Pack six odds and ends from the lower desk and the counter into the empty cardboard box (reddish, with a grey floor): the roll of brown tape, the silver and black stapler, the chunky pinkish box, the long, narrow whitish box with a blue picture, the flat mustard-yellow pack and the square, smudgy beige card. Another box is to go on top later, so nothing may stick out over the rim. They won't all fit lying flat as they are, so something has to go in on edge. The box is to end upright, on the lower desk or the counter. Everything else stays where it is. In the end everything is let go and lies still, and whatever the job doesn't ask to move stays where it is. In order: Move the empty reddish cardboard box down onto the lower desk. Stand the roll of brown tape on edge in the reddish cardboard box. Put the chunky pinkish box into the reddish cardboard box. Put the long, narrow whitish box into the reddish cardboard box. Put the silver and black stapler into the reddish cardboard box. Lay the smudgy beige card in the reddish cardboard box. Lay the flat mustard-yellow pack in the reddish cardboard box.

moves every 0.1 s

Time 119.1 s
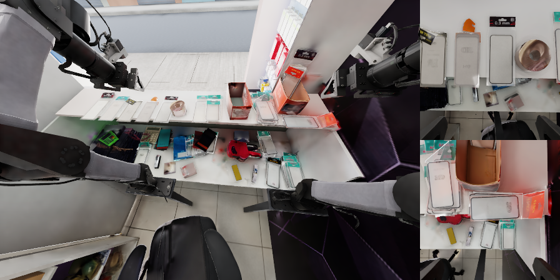C557 R599563331506589546600499491092 L423564353504589546600500491092

R485507518500503500460 L514514513499501501500
R469514535501506500460 L529529527498502501500
R449520549501504501471 L545544533496505501500
R444523553501506501491 L550550535495505501500
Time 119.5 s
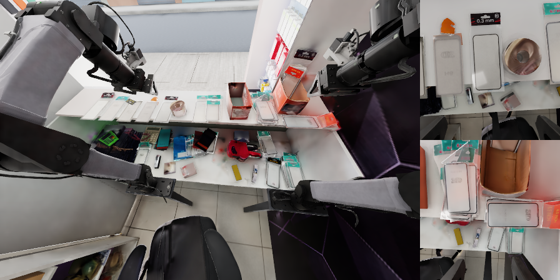C557 R585568340502590544600500496047 L434574358508591540598500482092

R444517553503506500495 L545543529496504501500
R443512552504505500500 L540534525497504501500
R444510551505504500500 L529525518498503501500
R444507551505503501500 L523521513498502501500
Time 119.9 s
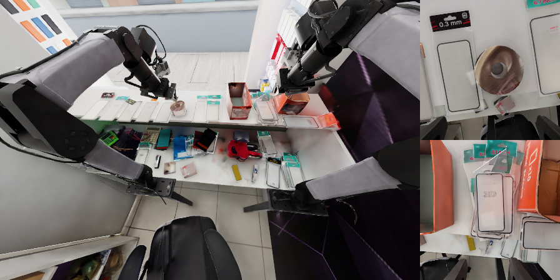C557 R563576354500591540600500500044 L448585364510593534597499474092

R449507545504502501500 L514516507498501501500
R454508540503501500500 L509511504498501501500
R465506531502501499500 L502507501
R473503524502501499500 L499505499
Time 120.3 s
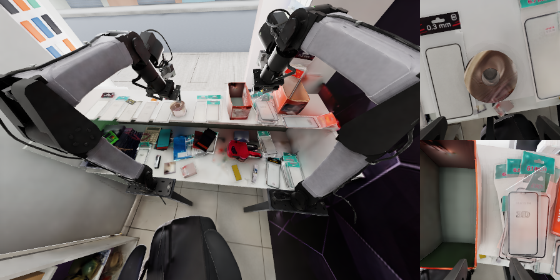C557 R547581364498592539600501503044 L451588366511594533596499472092

R484499518 L499504499
R491497512502501499500 L499504499
R497496508 L499504499
R500497504 L499504499
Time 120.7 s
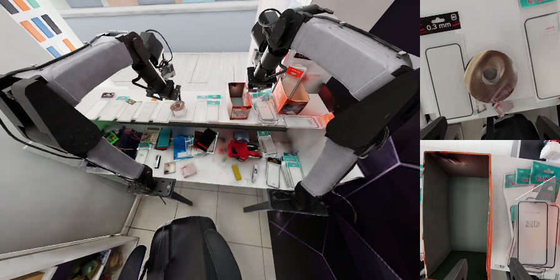C557 R544581368497591541600502504044 L451588366511594533596499472092

R501498502 L499504499
L499503499
R501499502
hold
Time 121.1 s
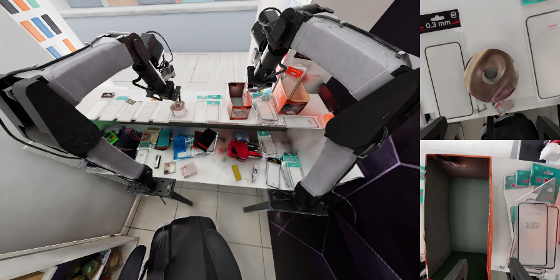C557 R544580369497591542600502504044 L451588365510594532596499472092

hold
R502501499
R502502498
R502501499
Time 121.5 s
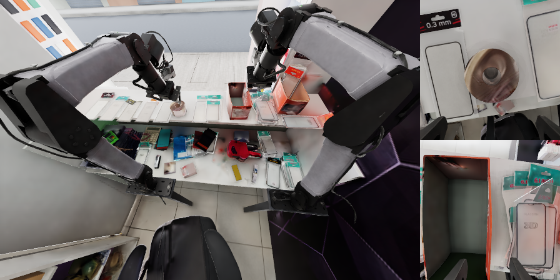C557 R544580369499591541600500503044 L451589365510594532596499473092

hold
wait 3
R499512518503500501500
R499525535505499502500
R499534539505499503500
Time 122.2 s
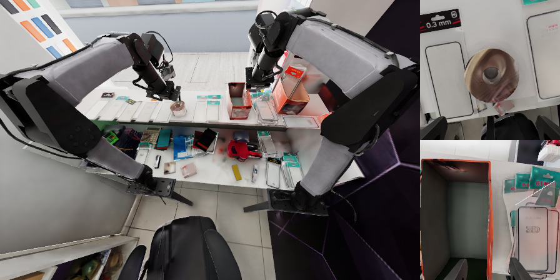C557 R543582371499591542600500502044 L451589365510594532596499473092

R500539536505499502500
R500536525504499502500
R498531519504498503500
R498525513503498502500
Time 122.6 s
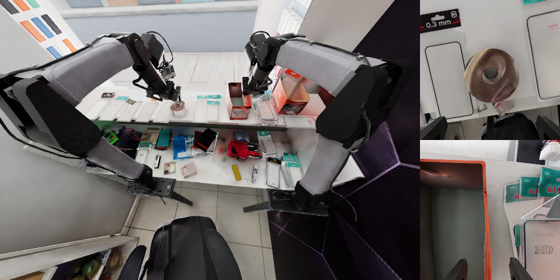C557 R544596377500591542600499501044 L451589365510594532596499473092

R500522509501498502500
R501514506501498502481
R501510504500498501481
R499504502500498501473
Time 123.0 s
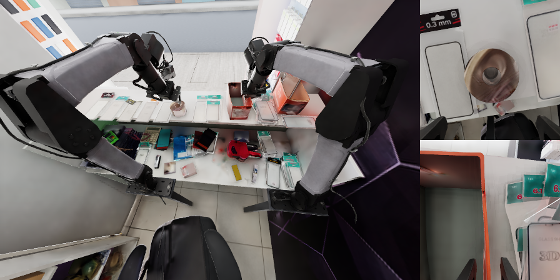C557 R544599377500591541600499501022 L451589365510594532596499473092

R497501501500498501483
R497501501500498501483
R498501501500498501491
R499501502
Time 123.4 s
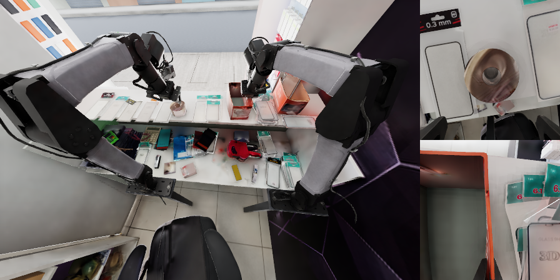C557 R544599377500591541600499501003 L451589365510594532596499473092

R499501502
hold
R500501502
R499501501
R499500498499498501498
R499500495498498500498
R500487489
R500474483
R500473488499499501498
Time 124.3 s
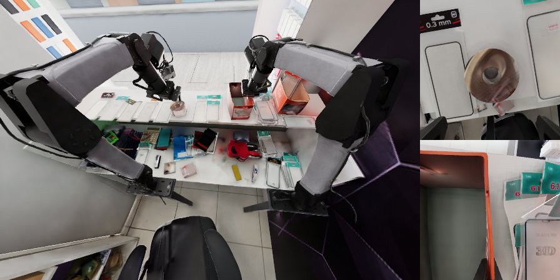C557 R545597376501592540600498501003 L451589365510594532596499473092

R498475494502499502498
R497482496
R498488495
R498488495
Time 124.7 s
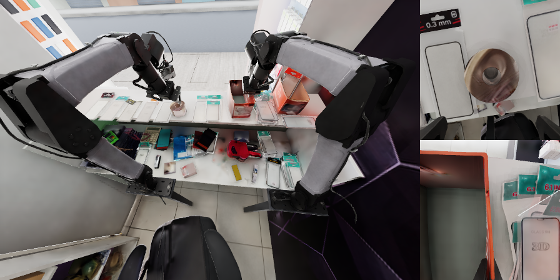C557 R545594376501592540600499501003 L451589365510594532596499473092

R497488496
R497488496
R497488496
R497488497
R498489497
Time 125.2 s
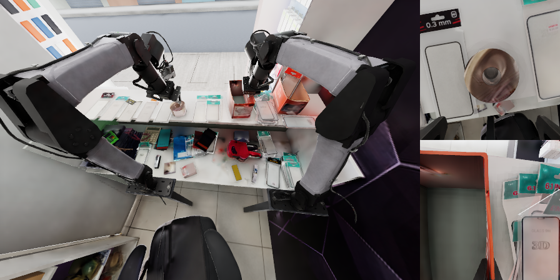C557 R544594376501592540600498502003 L451589365510594532596499473092

R499489498
R500490498
R500494499
R500498500
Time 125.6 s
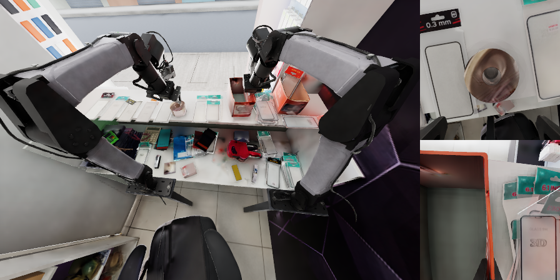C557 R544591375500591542600500502003 L451589365510594532596499473092

hold
R500502500
hold
R500502500
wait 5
R491501480500502500498
R482501459501504501498
R475500433500504500498
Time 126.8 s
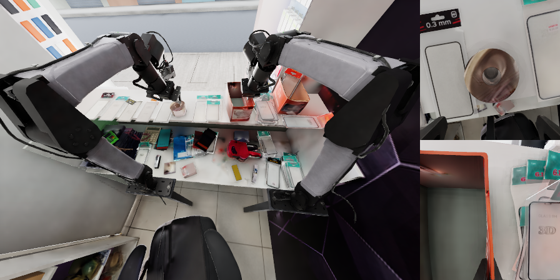C557 R540592366498592539600500504003 L451589365510594532596499473092

R474495423501506499498
R478492426503508498498
R483497428501510496498
R487503429500511495498
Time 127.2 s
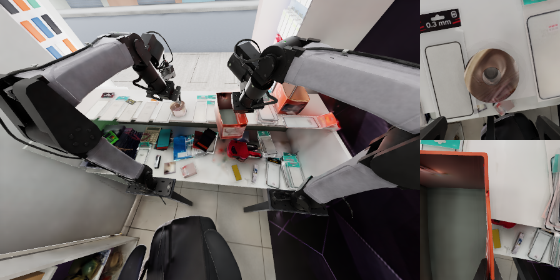C557 R527587340495591540600502508003 L451589365510594532596499473092

R489505429500511494498
R484507434502510496498
R479507440504509499498
R475529460506507503498
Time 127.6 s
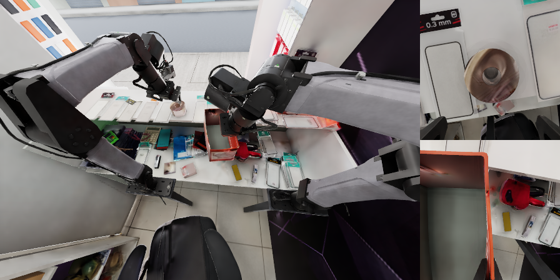C557 R515588315492591540599504510003 L451589365510594532596499473092

R472551478507506506498
R483576504507505505498
R486586525507505505498
R490586531508504506498
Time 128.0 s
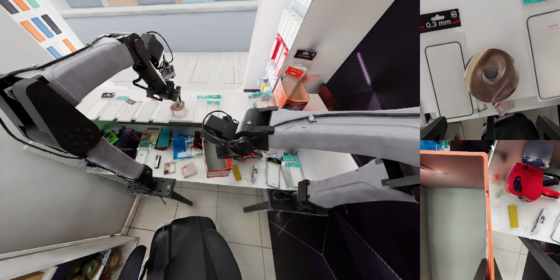C557 R513612310493592539599504510003 L451589365510594532596499473092

R490584532508504505498
R490583528508502505498
R489581528507501505498
R493581528507501504498
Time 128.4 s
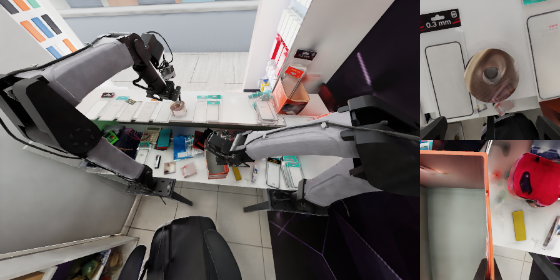C557 R512639315493591541600504509003 L451589365510594532596499473092

R495580528506501503498
R497574525505501502498
R498568522504501501498
R499555519503501501498
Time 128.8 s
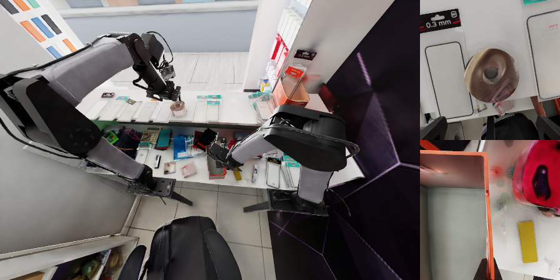C557 R512662320495591541600502509003 L451589365510594532596499473092

R500545515502501500498
R502530511502502499498
R504519508501502498498
R505512506501502498498
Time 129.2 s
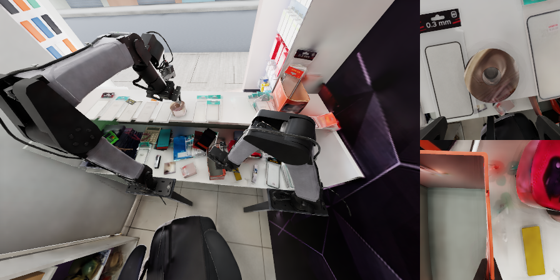C557 R512670321495591541600501509003 L451589365510594532596499473092

R507510504501502497498
R508511504501502497498
R509511503501502497498
R509511503500502497498
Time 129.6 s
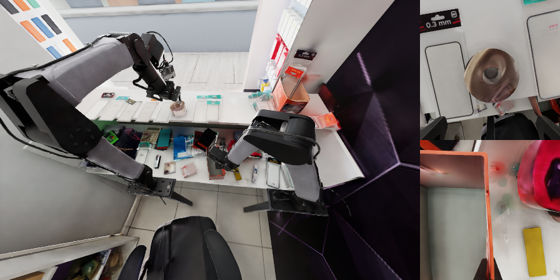C557 R512670321495591541600502509003 L451589365510594532596499473092

R509511503501502497498
R509509503501502497498
R506504504
R503500504
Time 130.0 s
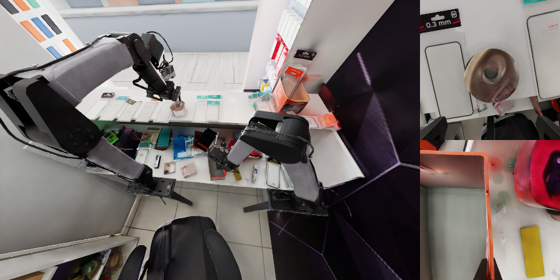C557 R514673321497591541600500508003 L451589365510594532596499473092

R502499504
R502499502
R502500501
hold
